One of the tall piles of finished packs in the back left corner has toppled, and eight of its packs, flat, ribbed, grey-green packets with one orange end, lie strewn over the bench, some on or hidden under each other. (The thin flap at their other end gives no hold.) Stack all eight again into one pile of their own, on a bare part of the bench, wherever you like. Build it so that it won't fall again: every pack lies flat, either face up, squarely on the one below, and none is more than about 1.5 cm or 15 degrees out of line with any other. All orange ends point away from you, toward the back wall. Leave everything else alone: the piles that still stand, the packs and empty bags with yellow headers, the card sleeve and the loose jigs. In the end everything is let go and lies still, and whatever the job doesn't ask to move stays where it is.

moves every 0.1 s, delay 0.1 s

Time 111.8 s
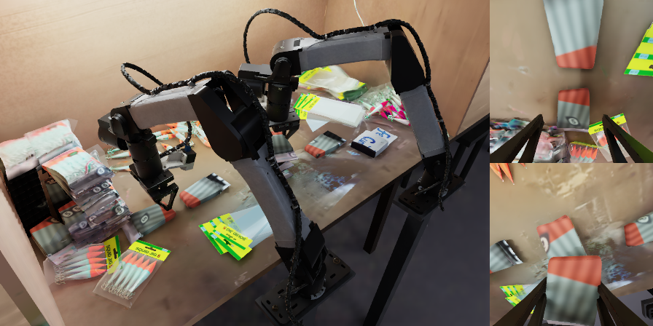C540 R518649448496599513595500532059 L447663409506600504563499422082

R500497502
R500497501
R500498500
R499498500
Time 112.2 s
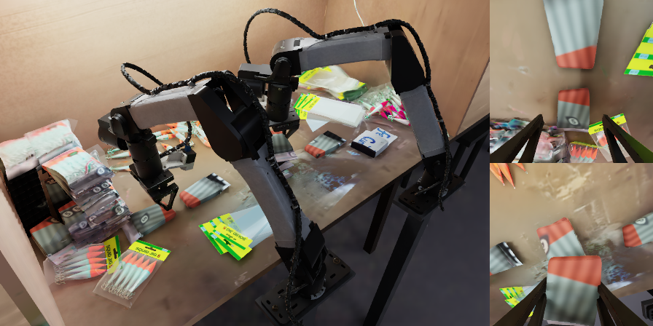C540 R518649449496599515595499532059 L447663409507600504563499422082

R499498499
R499498500
R499498500
R500498499
R499498499
R499498500
R500498500
R500498500
R500498500
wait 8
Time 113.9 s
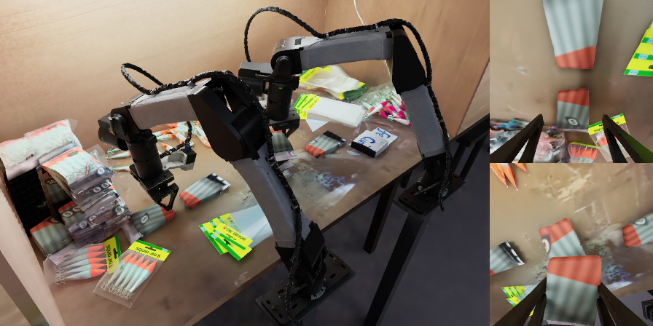C540 R518648449495599515595500532059 L447663409507600504563499422082

R500502503500497500490 L502505499
R500503506499493500490 L503509499
R496505510499486499490 L502516499
R492507513498480499490 L496519502
R487509515498476499490 L493520504503501503500
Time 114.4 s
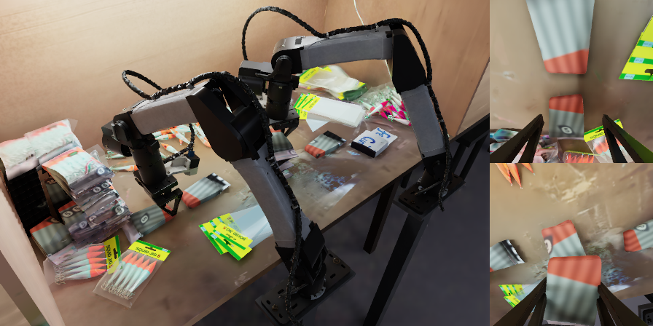C540 R518649450493599515591500541059 L450667407510599502563495422082

R483511514497474499490 L491520505503501503500
R485513509498480498490 L491515505502501503500
R487518507497481497490 L491513505502501503500
R490520506497483496490 L490509505502500503500
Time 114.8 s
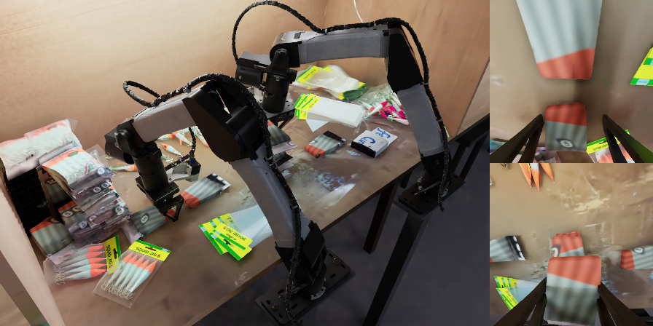C540 R514647454489599513582502557059 L450671408509600503563497422082

R489519507497484497490 L491509505
R492520506497488497490 L492508504
R494521503498491497490 L493506504
R495521501498494497490 L494503503
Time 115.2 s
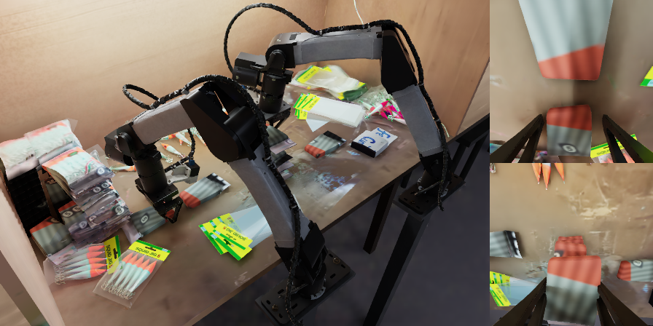C540 R512649456489599510573502568059 L449673408508600504563498422082

R494522501498496497490 L494503503
R493523501497498497490 L494502503
R494522501497499497490 L494502503
R495519501498499498490 L495502503
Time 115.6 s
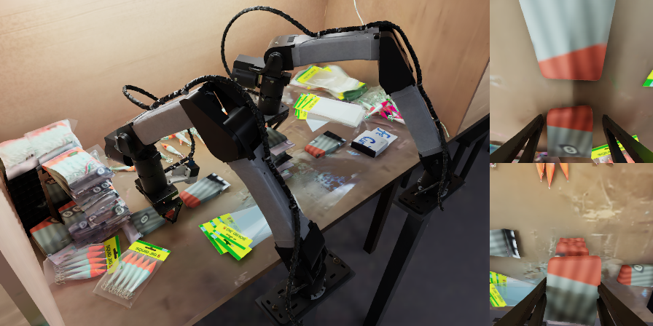C540 R512651456489599510572501570059 L449674408508600504563498422082

R495515501 L495500502
R496513501 L496499502
R497514501498500498490 L497498501
R498514501498500497490 L498498501
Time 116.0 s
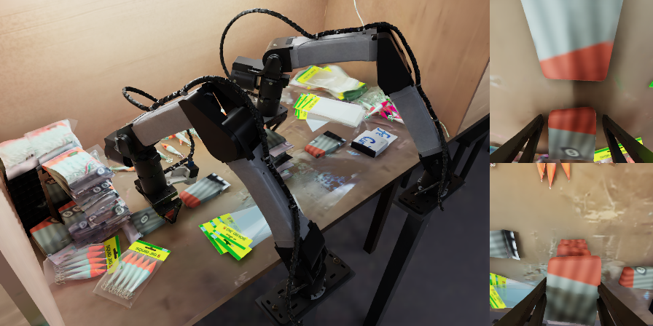C540 R511652456488599509571502570059 L448674409507600504563499422082

R498513501498500497490 L498499501
R499509501
R500502500
R499498500
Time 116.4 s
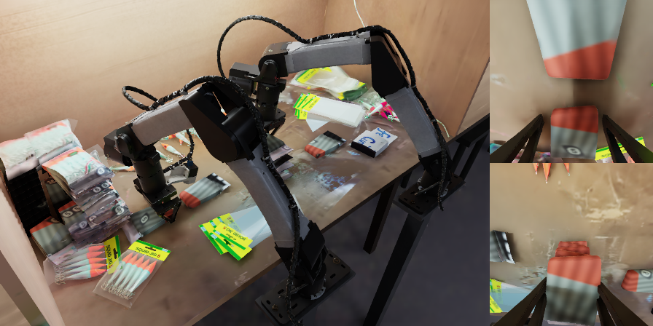C540 R510656457491599508571501570059 L447674409507600505563499422082

R499498500
hold
hold
hold
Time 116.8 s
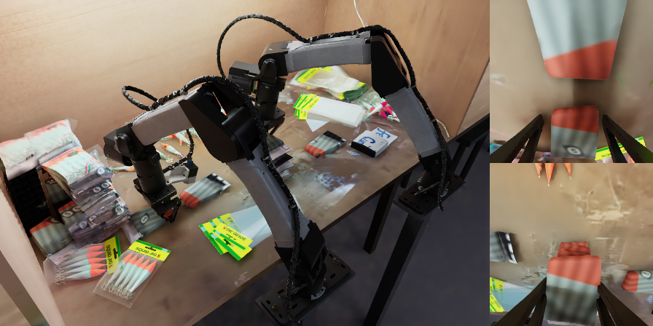C540 R510655457490599508571502570059 L447674409507600505563499422082

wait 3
R501500500500500500530 L501500500500501499464
R502500500500500500530 L502500502500501499464
R501500500500500500520 L502500501499501499482
R501499499 L502499501500501500491
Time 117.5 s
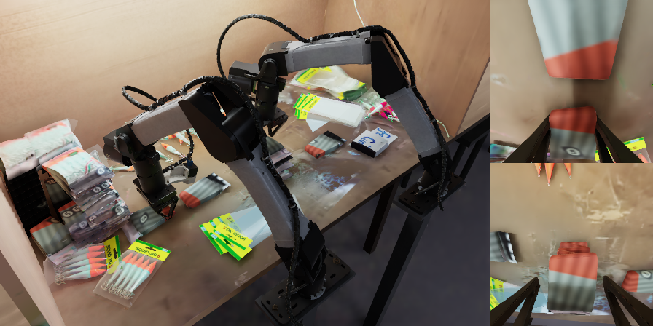C540 R510655457490599508571502570088 L447674409507600505563499422055

R501491500 L502496501500501500491
R502482500 L503493501500501500492
R501480500 L503483500
R500481500 L503474500
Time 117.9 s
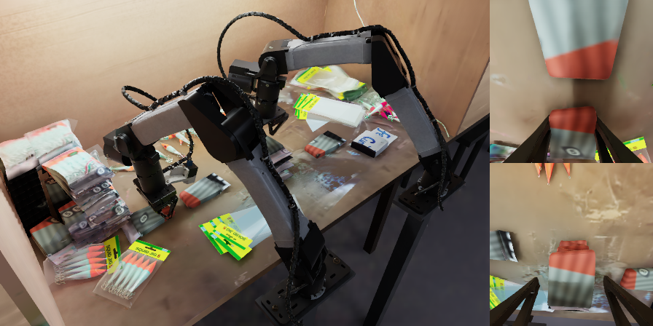C540 R510653457490599508571502570088 L447674409507600505563499422055

R502480499 L503458500
R503475499 L504446500
R510472503501492500500 L507434500500499500490
R519476505501485499500 L511427499500497500490
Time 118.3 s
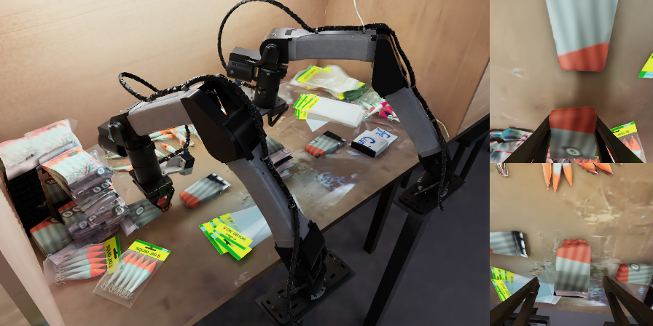C540 R509645457488599508571503570088 L446666410507600505563499422055

R537484511503471500500 L521433502500489500490
R548481515504459504500 L529444505499481499490
R554481520504447510500 L540463511499469497490
R547483523505440515500 L544476518499461498490
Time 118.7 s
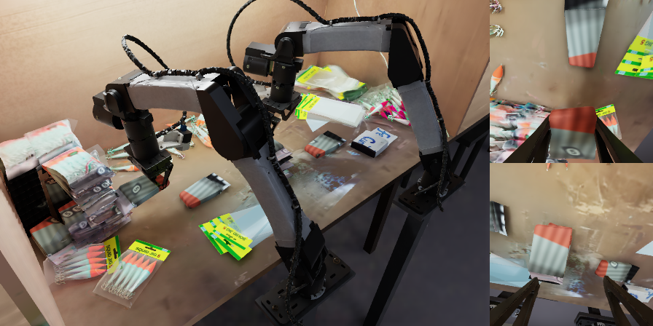C540 R527643462491599504546500589088 L449648413506600506573500432055

R542499522504436516500 L545484521500453499490
R538513519503435516500 L543488521501449500490
R535528516502436515500 L537489523501446502490
R533536515501437515500 L534490524502445503490
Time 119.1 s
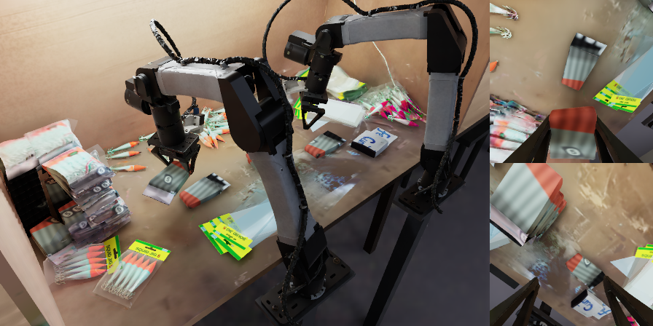C540 R546648471481598494493505600088 L463646420506600505594496468055

R528536512500442516500 L533490524502444504490
R524532510500446516500 L532491523501444504490
R514524505500457513500 L533490525501448505490
R508520500499467510500 L535490526501451505490
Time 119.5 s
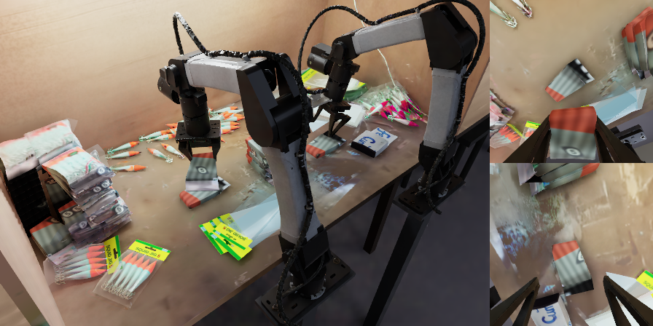C540 R558660477477596483448503586088 L476646429504600506599495515055

R501511496499478507500 L543491529501460505490
R498505493498487505500 L548490531502466505490
R498502493498493504500 L551490534502473505490
R499502493497496502500 L552490537502476505490
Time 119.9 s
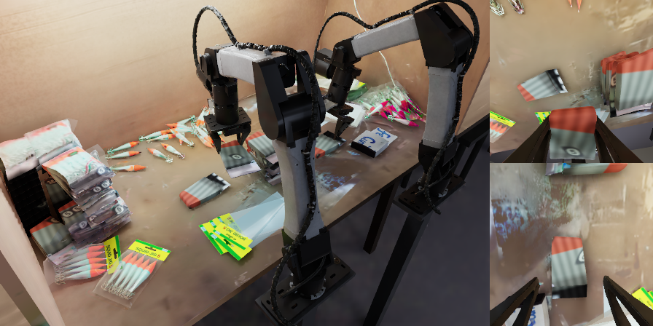C540 R558662478475595480434499575088 L494646440502600505590496543055

R499502493497498502500 L545490536502479506490
R499502493496499501500 L540494533501481505490
R500503494497500501500 L527498520499484504490
R500502495 L516498512499487504490
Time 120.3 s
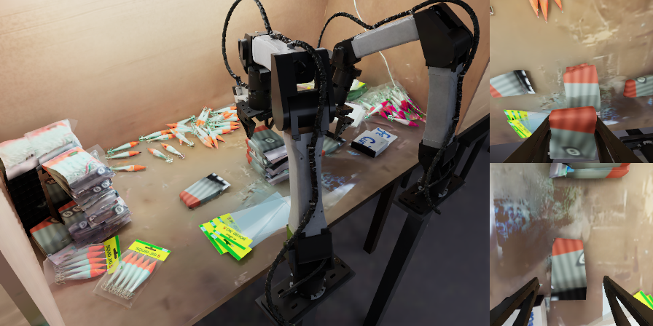C540 R557662477474594478433499574088 L511645452500600507584496554055

R501501497 L503497503499490505490
L497496500499493505490
L495497499499495505490
L494497499500497505490
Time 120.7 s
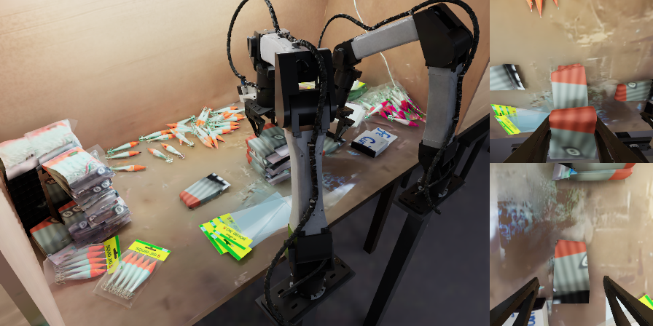C540 R558663476474594477433500574088 L512645453500600506580496560055

L495497499500498505490
L495497499500498505490
L496498499500499505490
L498498499500500503490
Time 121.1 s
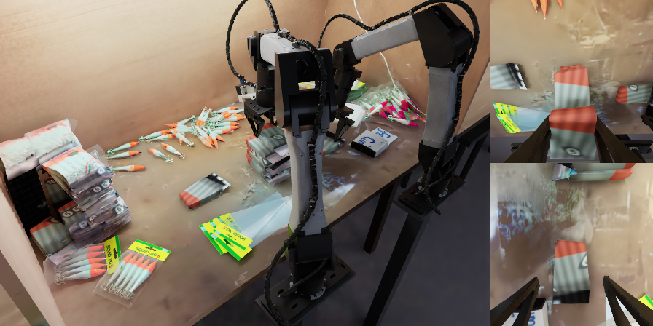C540 R558663476474594477433500574088 L511644453497600506579499562055

L499498500
L499498500
L500498500
L500498500
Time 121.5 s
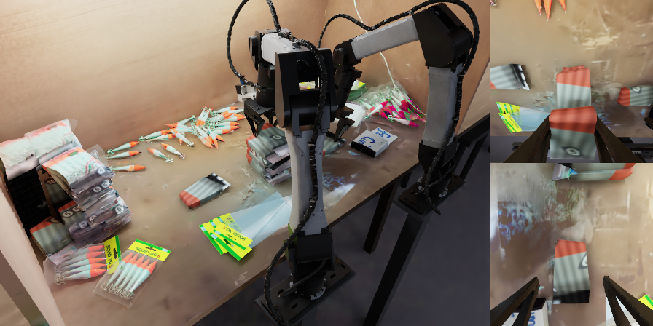C540 R558663476474594477433500574088 L511644453495600505579500561055

L500498500
L500498500
L501498500
L501498500
L501498500
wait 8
R501505499 L497500501
R503510498 L495502502501499500490
R503518498 L491506510
R503526497 L488510517501501500490
R502528498 L486514521
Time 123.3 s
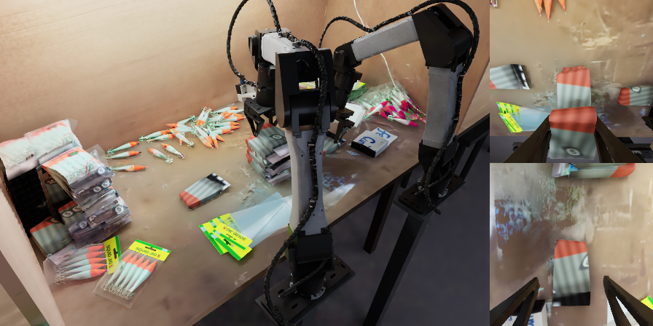C540 R558665475474594478433499574088 L510643455495600508579499561055

R500529500 L486524519
R499527501 L491529511497501499490
R498523502 L494527507497501499490
R499517500 L496522506
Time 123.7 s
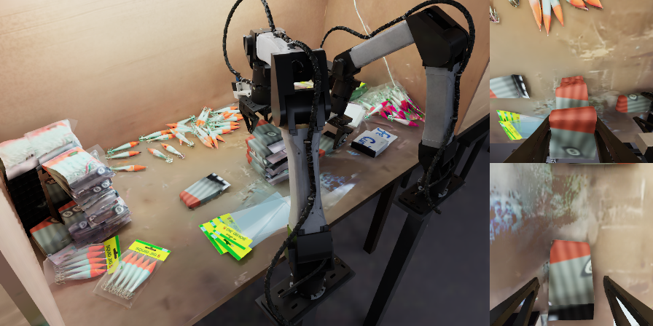C540 R558670476473594478433498574088 L508645458495600508580500560055

R500513499 L496522506
R502511497 L496522504497500499490
R503511496498500498500 L496521503496500499490
R503511496498500498500 L496519503497499499490
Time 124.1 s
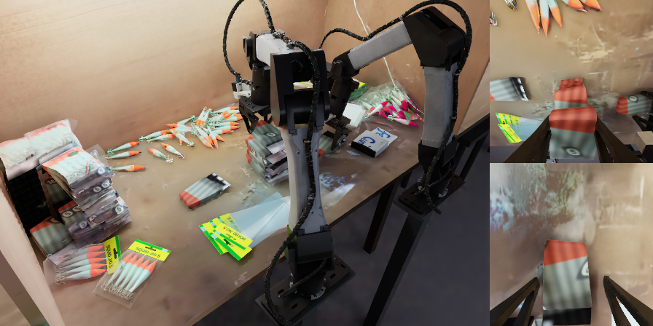C540 R557671477472594479433497574088 L507646459495600508580499560055

R503511496498500497500 L496518502497499499490
R503510496498500498500 L496517502
R502507496 L496517502497499499490
R501503498 L497515502
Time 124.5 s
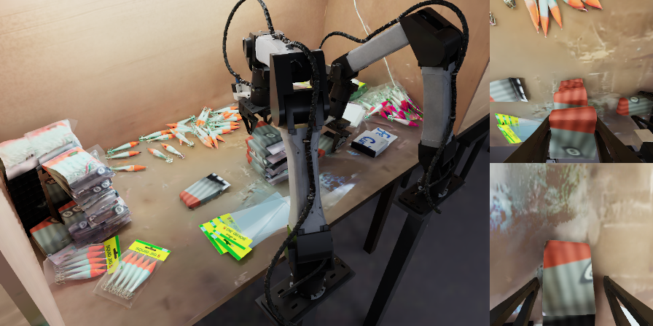C540 R558674476474594477433499574088 L507649460495600507580500560055

L498510501
L500503500
hold
hold
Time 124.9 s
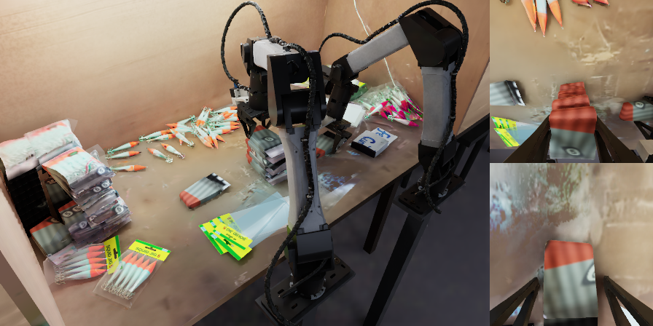C540 R558674476474594477433499574088 L506651460495600506580500561055

hold
hold
R500500500500499499463 L500499499500500500529
R499500499500499499463 L500499499500500500529
R499500499500499500481 L500498499500500500519
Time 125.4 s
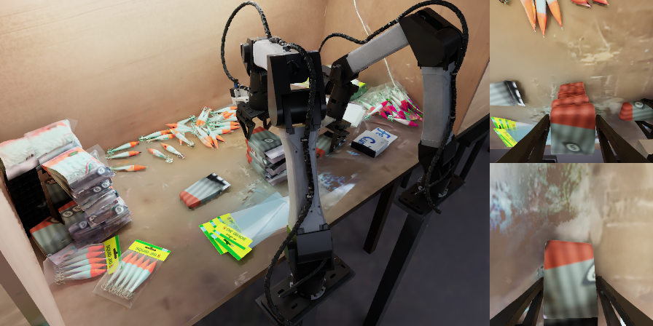C540 R558674476474594477433500574067 L506651460495600506580500561073

R499499499500499500490 L500498499
R499496499500499500491 L500490499
R499494499500499500491 L500481499
R499486499 L500479499
R499477499 L500481500
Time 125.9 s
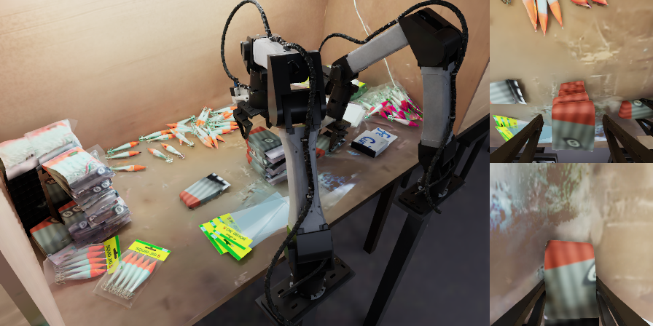C540 R558674476475594477433500574062 L506648461495600507580500561082

R496464498500501500490 L501481497
R494453497501504501490 L501477496
R490440493501510502490 L496473494500495500500
R488434488501515501490 L493474490500490501500
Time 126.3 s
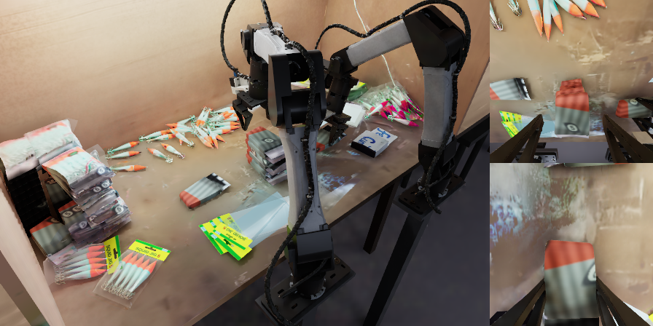C540 R557667476475594477435501576062 L506642461495600508580499561082

R484433484500522501490 L483481479500478501500
R482435481499527500490 L475483473501467503500
R479447478498534500490 L464485465503455506500
R477456478498538500490 L458487460504447509500
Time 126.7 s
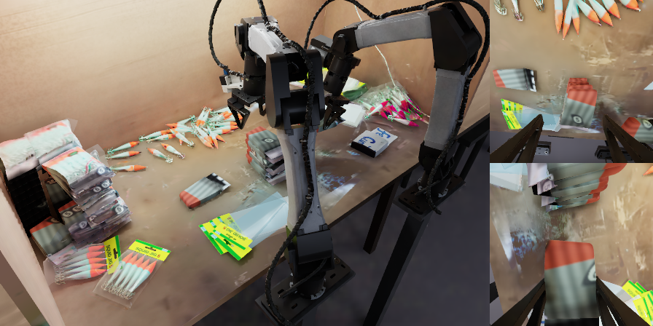C540 R550649472470594484450499586062 L501638456494600506566499575082

R474471478499543500490 L454490460505442511500
R470479481500547501490 L452492462505440512500
R466484484501550503490 L452495464503440513500
R463485487503552505490 L453499464502440514500
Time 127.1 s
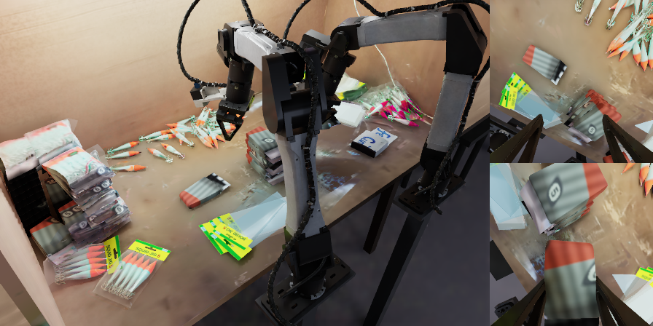C540 R542643460472596494489503599062 L487637441483599500509501600082

R462485489504553506490 L459510465500446513500
R461484490504554506490 L464521466498450512500
R459485492504554507490 L469535471498458511500
R459488492504554506490 L471546478498464510500
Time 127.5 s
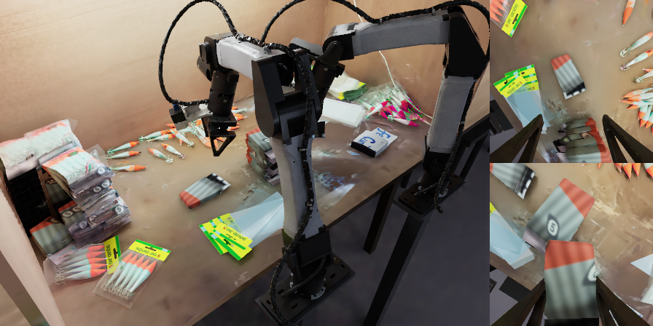C540 R533642453473596507528501596062 L478642432478597489465503593082

R466490493503550505490 L475551483498470509500
R472490494503545505490 L477551488498475508500
R482490499503536505490 L482540493498482507500
R489490502503527504490 L486528495499487506500
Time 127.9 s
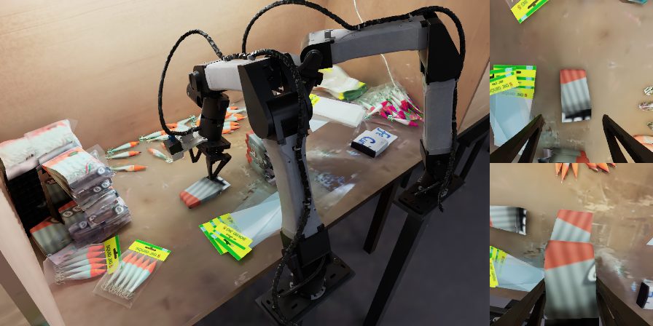C540 R521642447479596520568500573062 L472658425479596480437502578082

R495490505504518503490 L490515497499492506500
R496490506504511503490 L493508497498495504500
R497491505504506503490 L495506496497497503500
R496491505504503503490 L496505495496498503500
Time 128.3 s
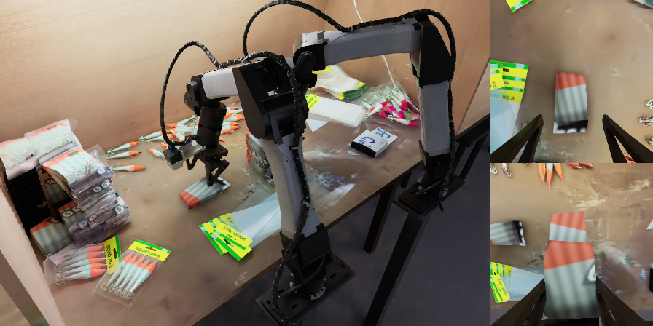C540 R521642447482596523578499563062 L470661426477595481433499574082

R494491504504502504490 L496505494496498502500
R494491504503501504490 L497505494495498502500
R494491503503500504490 L498505494496499501500
R494492503502500503490 L499503495497499501500
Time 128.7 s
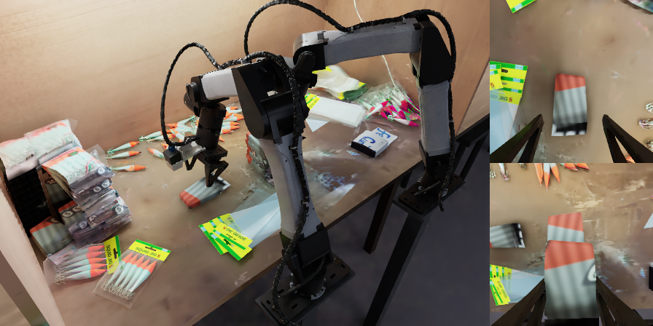C540 R520641448482595525579499562062 L469662426476595479432499573082

R496494502501500503490 L500500497
R497496501 L500500497
L501500498
L501500498
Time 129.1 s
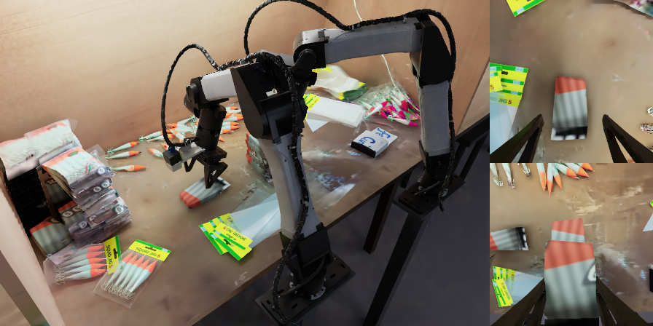C540 R519640448480594526579500561062 L469662425475594478432499573082

L502500498
L502500498
hold
R502500499
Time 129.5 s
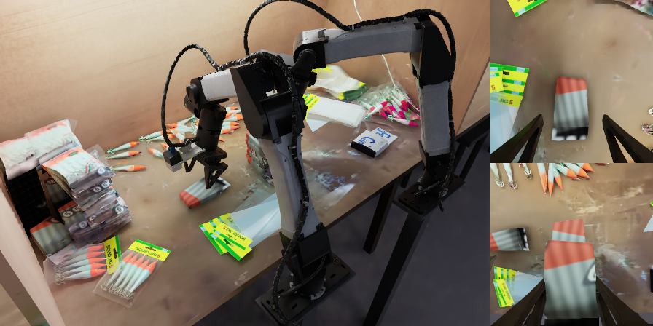C540 R519640448479594526579500561062 L469662425475594477432500573082

R502500499
R502500500
hold
hold
R501498499
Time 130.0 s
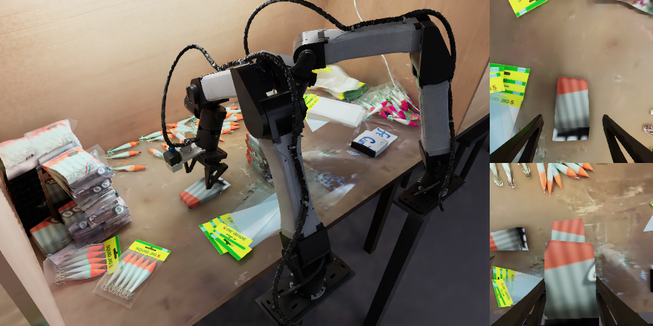C540 R519640448480594526579500561062 L469662425475594477432500573082

R500498499
hold
hold
hold
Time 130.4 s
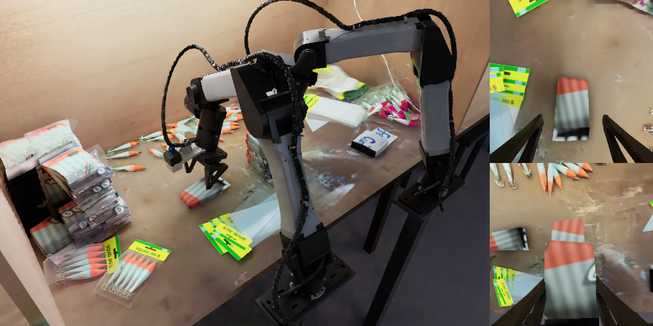C540 R519640448479594526579500561062 L469662425475594477432500573082

hold
R499503504 L501504500
R498506509500501500490 L502509498
R491511514 L502517499
R485516519 L499521503
R485520515 L496522507503501502500
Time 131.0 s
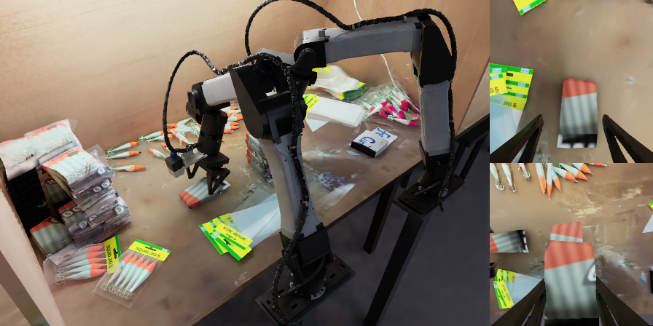C540 R519640450479594527580501560062 L471666422477594475432503573082

R485524509 L496522509503501502500
R486520504 L494521510
R488517502 L494519510
R491516502 L494513509
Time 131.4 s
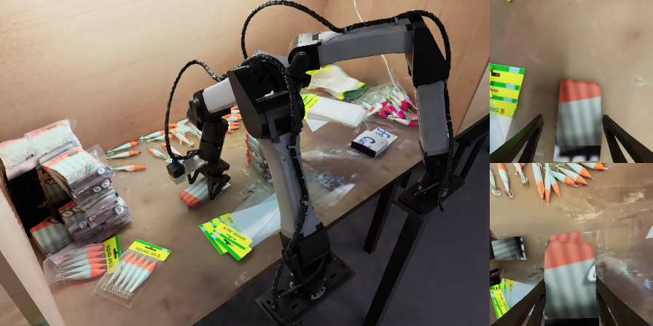C540 R516643453478594527580501560062 L470671423476594476432501573082

R493515502 L496508508
R494513501 L496506507
R495513501 L497505506
R495513501 L497505506
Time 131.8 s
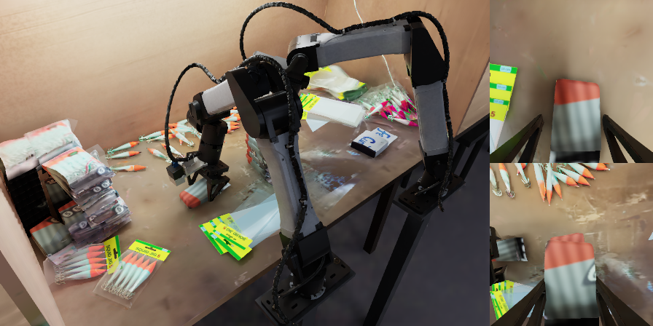C540 R515644453478594527580501560062 L470672423476594476432501573082

R495513501 L497505505
R496510501 L497504505
R497504501 L498502504
R497498501 L498499504
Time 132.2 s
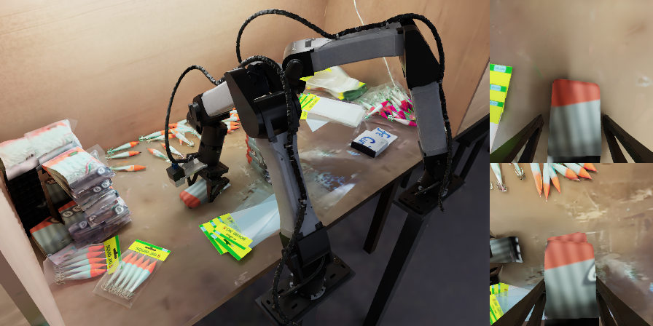C540 R514647454480594526579500561062 L470674424476594476432501573082

R498498501 L499498503
L499498502
hold
hold
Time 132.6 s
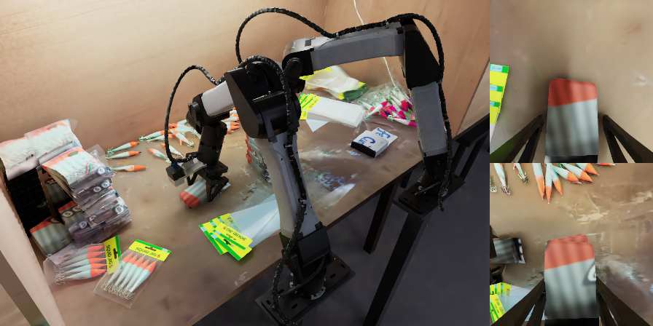C540 R514647454479594526579501561062 L469674425475594477432500573082

hold
R501501500500501499528 L501500501
R501500500500501499528 L502500502
R501500500500501499519 L502500502500500500469
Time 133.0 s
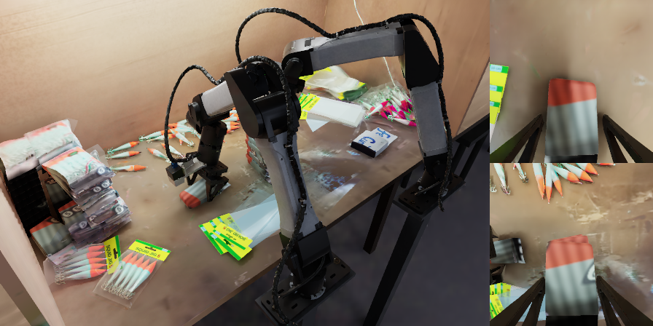C540 R513647454479594526579501561079 L469674425475594477432500573082

R503500500 L501501501500500500469
R503492500 L501501500500500500483
R503484500 L502501500500500500490
R502482500 L502498500500500500491
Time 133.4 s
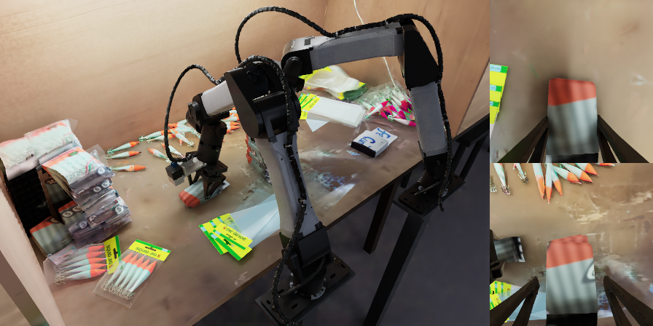C540 R513645454479594526579500561089 L469673425475594478432499573062

R503486500 L502495500499500500491
R505487499 L502486499
R505483499 L502477499
R508476502 L505465498499502499490
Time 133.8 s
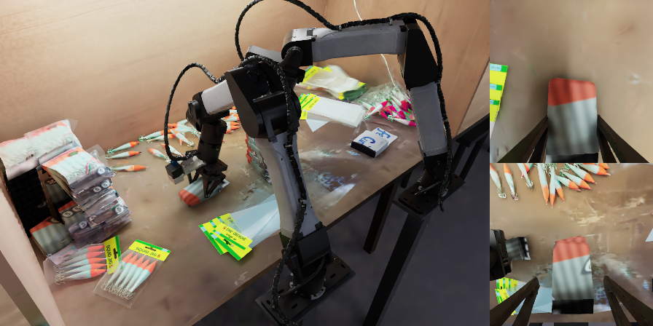C540 R513640454479594526579501561089 L469672426475594478432499573062

R513473504 L508455498499504499490
R527473509501501498500 L514441499500510500490
R538472513502501499500 L519430500500515500490
R552468518 L525425501500520500490
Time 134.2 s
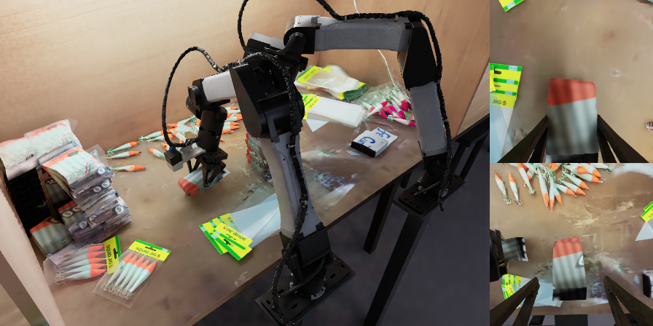C540 R517633457481594527580500560089 L470659428473594480438499578062

R560464522503499502500 L528425501499524500490
R562465524504498503500 L533439500497529499490
R561470522503497503500 L536450500496532499490
R559474520503496502500 L539467503496537500490
